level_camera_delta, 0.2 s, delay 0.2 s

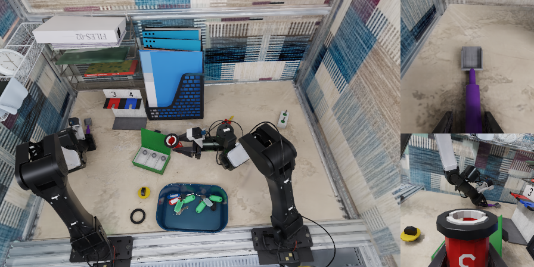R -91 747 460, -100 -5 -4, -3 -18 98, 40. L -503 871 575, -19 53 82, 97 0 23, 36. Camera 889, 0 83 56, 100 0 0

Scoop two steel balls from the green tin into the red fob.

R500500500500500500460 L504501501500499499499
